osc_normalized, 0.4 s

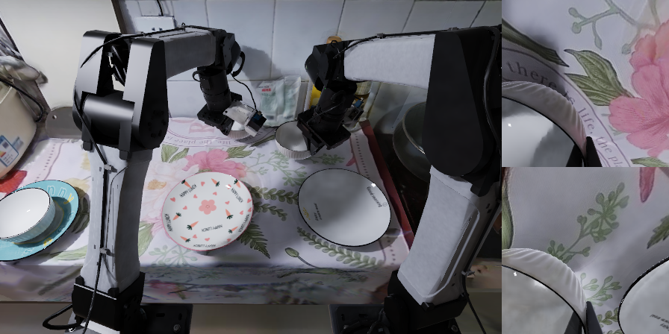R 360 -127 67, 9 9 -99, -82 -57 -13, 5. L 444 85 53, 11 -8 -99, -86 50 -13, 5. Camera -88 14 544, 64 1 -77, 0 -100 -1

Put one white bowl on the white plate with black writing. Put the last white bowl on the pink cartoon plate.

[-0.001, -0.001, -0.013, 0.000, 0.006, 0.000, 0.98, 0.000, -0.001, -0.006, 0.006, 0.013, 0.000, 1.00]
